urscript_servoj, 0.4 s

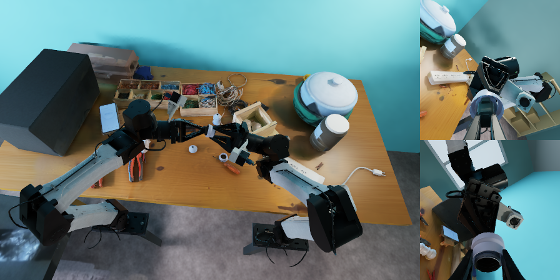R joints 28 78 37 69 -57 -40, 234 -29 349, 5 97 26, 45 -25 86, 32. L joints -32 68 56 4 50 -43, 235 15 356, 15 -98 -9, -63 -17 75, 12. Camera -133 -33 935, 50 3 -86, 8 -100 2
servoj([0.4825, 1.3647, 0.6410, 1.1975, -0.9882, -0.6919]) # right
rq_move(168) # right
servoj([-0.5509, 1.1855, 0.9756, 0.0685, 0.8699, -0.7587]) # left
rq_move(223) # left

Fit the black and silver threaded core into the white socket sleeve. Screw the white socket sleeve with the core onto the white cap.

servoj([0.5181, 1.3936, 0.6718, 1.1774, -0.9361, -1.1562]) # right
rq_move(182) # right
servoj([-0.5509, 1.1855, 0.9768, 0.0624, 0.8677, -0.7587]) # left
rq_move(238) # left
